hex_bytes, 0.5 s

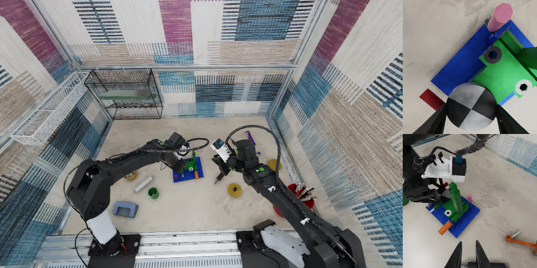R 55 610 345, -65 55 52, 63 1 77, 15. L -128 723 367, 14 97 21, 82 0 -57, 59. Camera 794, -1 78 62, 100 1 0

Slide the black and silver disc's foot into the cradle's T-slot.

800800800800800800D2E7F68028098137F67FECBD
